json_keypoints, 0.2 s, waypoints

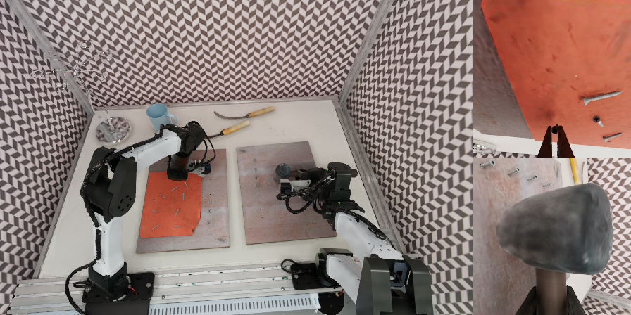R 302 -269 107, 78 32 -54, 58 -4 81, 24. L 356 166 44, 6 32 -94, -100 -2 -7, 5. Camera -97 -43 847, 54 -2 -84, -5 -100 -1
{"right": {"points": [208.7, -307.2, 171.4, 289.3, -267.8, 88.6, 315.0, -269.5, 124.8]}, "left": {"points": [348.8, 127.0, 157.8, 343.9, 165.7, 43.6, 368.7, 166.1, 45.4]}}

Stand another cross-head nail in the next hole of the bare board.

{"right": {"points": [209.5, -307.0, 172.5, 297.3, -267.9, 100.0, 308.8, -268.6, 116.3]}, "left": {"points": [316.0, 86.9, 211.7, 341.1, 94.5, 94.2, 359.7, 98.6, 100.1]}}
